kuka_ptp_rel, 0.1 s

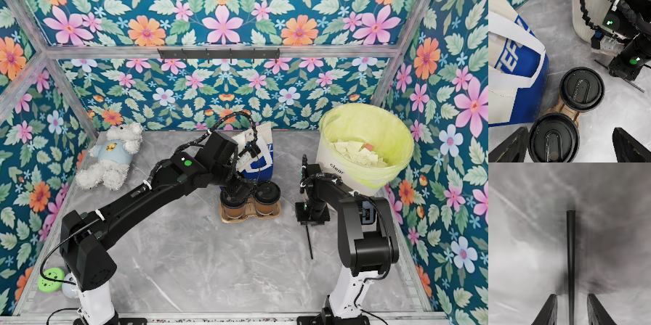R joints 4 103 64 -49 -1 4, 315 -282 17, 1 0 -100, 1 -100 0, 29. L joints -44 108 104 -44 8 6, 351 -69 228, 38 -55 -74, -81 -59 2, 82. Camera -113 -57 895, 62 -1 -78, -1 -100 0

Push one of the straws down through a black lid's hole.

R: PTP_REL {A1 -0.01, A2 0.00, A3 -0.07, A4 0.05, A5 0.01, A6 -0.01}
R: GRIP(29.8)
L: PTP_REL {A1 1.02, A2 -1.62, A3 -1.06, A4 0.03, A5 1.26, A6 0.98}
